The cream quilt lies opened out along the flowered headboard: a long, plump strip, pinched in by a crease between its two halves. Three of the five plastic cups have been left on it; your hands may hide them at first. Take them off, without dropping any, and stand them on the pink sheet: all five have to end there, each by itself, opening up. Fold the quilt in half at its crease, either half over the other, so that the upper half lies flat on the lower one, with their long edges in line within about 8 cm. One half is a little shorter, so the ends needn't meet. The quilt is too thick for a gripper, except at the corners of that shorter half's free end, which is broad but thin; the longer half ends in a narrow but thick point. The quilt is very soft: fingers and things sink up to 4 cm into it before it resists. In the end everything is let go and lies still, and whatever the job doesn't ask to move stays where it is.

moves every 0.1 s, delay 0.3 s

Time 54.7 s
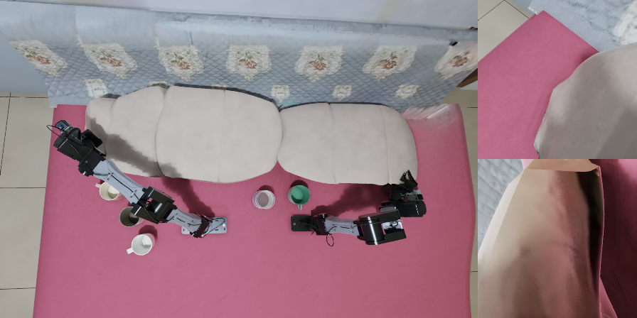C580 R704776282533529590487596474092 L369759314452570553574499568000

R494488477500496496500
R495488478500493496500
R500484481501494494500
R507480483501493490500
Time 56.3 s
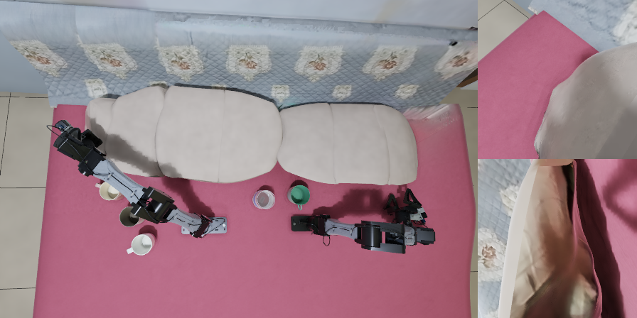C580 R700771261521527594488596475092 L369759314452570553574499568000

R507494497
R508495497
R505496499
R503498500
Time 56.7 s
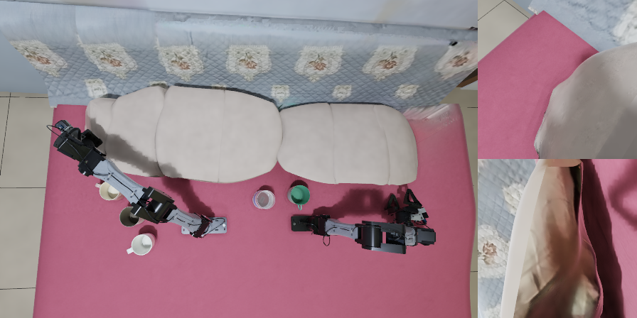C580 R701770261521525594491597476092 L369759314452570553574499568000

hold
hold
hold
hold
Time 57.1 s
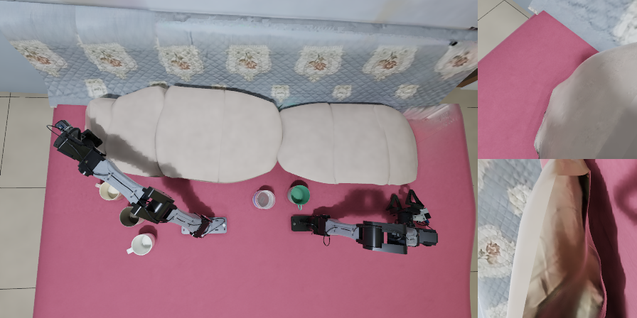C580 R702769260520524595492597477092 L369759314452570553574499568000

hold
R515500499498499501500
R530499499497497502500
R528500499496496498500
R530503504495495495500
R533504508494495495500
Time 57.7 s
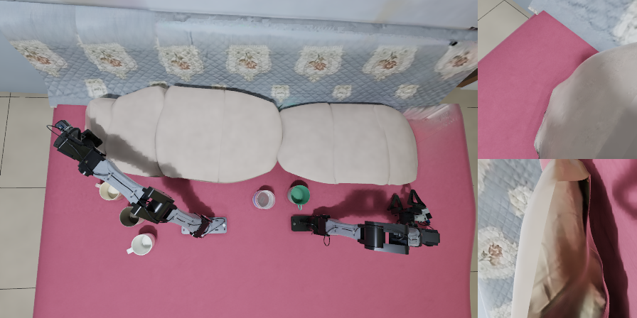C580 R707769260518525595486596477092 L369759314452570553574499568000

R528506507495496495500
R525510516495496497500
R526511523495496498500
R521510521496497500500
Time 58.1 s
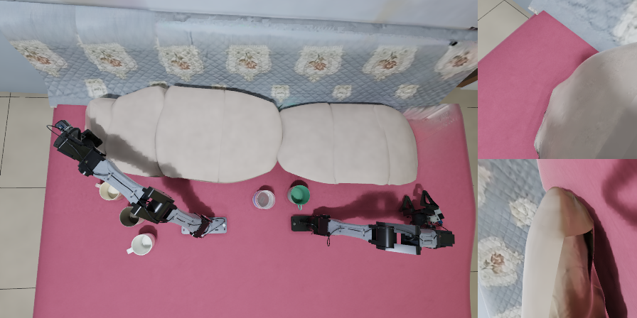C580 R718768259516526595490596475092 L369759314452570553574499568000

R519512527497499501500
R520512531497500501500
R514511528497501504500
R502514534497501507500
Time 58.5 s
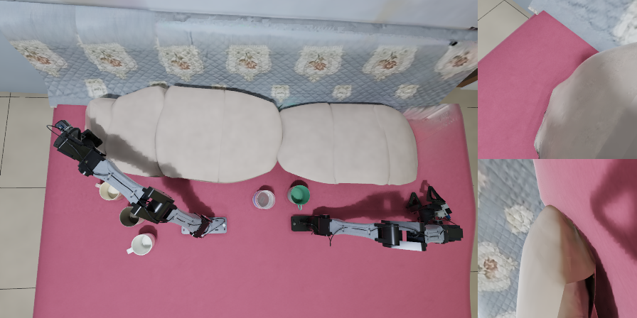C580 R726770265514527595495596473092 L369759314452570553574499568000

R496514538497502506500
R491516531497502508500
R477516528497502510500
R471510523497502506500
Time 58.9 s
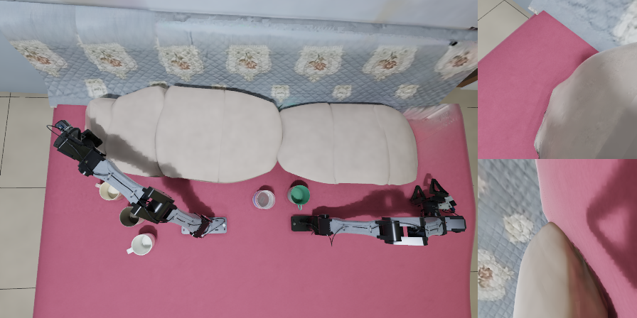C580 R731771274515526595500596473092 L369759314452570553574499568000

R465511521497502507500
R464511521497502507500
R470511516497503507500
R474510513496503507500
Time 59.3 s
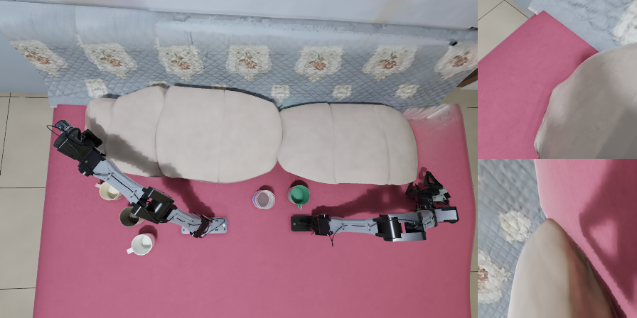C580 R725773282513527596498596474092 L369759314452570553574499568000

R478509511497502507500
R481508511498500507500
R484507510499499506460
R484507510499499506460
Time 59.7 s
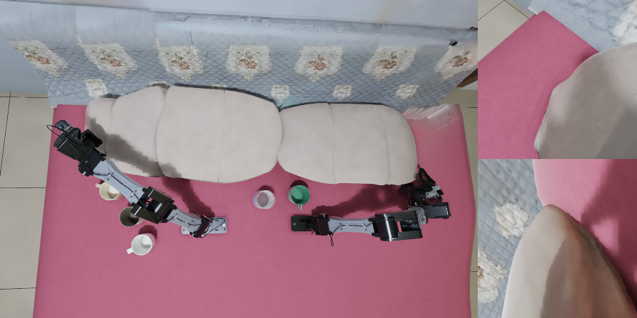C580 R720774284516528595497596472092 L369759314452570553574499568000

R484504511500498505460
R484502511500497504460
R487498510500497501460
R492495507500498498466
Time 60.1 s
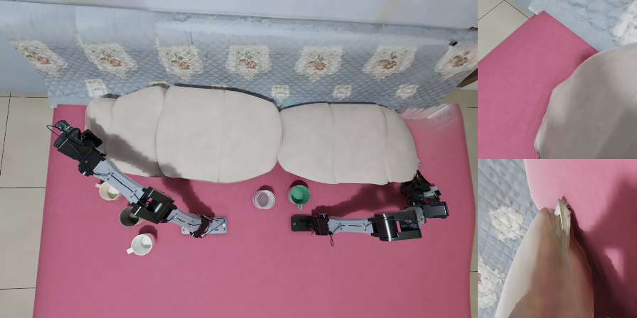C580 R719777283517530594492595471044 L369759314452570553574499568000

R496493503500499497467
R499493501500499497468
R501493500500500497468
R501485500503500496490
